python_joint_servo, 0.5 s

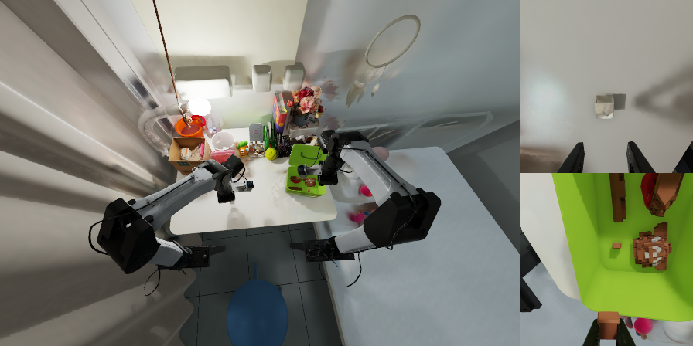R joints 6 99 82 -83 3 -70, 270 -288 128, -17 -8 -98, 96 -23 -15, 15. L joints -37 100 71 -62 0 43, 241 126 70, -2 2 -100, -99 -17 2, 37. Camera 51 2 730, 41 -3 -91, -4 -100 2
right.servo_j([0.112, 1.730, 1.431, -1.455, 0.059, -1.226])
right.gripper.move(0.015)
left.servo_j([-0.645, 1.748, 1.238, -1.090, 0.007, 0.749])
left.gripper.move(0.037)

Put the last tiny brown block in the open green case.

right.servo_j([0.112, 1.729, 1.428, -1.463, 0.060, -1.226])
right.gripper.move(0.000)
left.servo_j([-0.653, 1.742, 1.234, -1.071, -0.002, 0.732])
